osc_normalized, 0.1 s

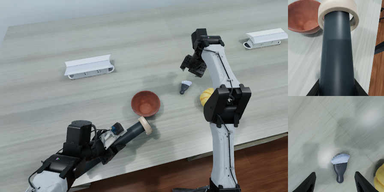R 542 -363 99, 25 -9 -96, -67 -73 -10, 66. L 265 49 110, 26 -67 -70, -93 -37 1, 45. Camera 101 -12 701, 50 -12 -86, -23 -97 0

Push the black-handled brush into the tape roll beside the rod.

[0.000, 0.000, 0.000, 0.000, 0.000, 0.000, -0.39, 0.000, 0.000, 0.000, 0.000, 0.000, 0.000, 1.00]
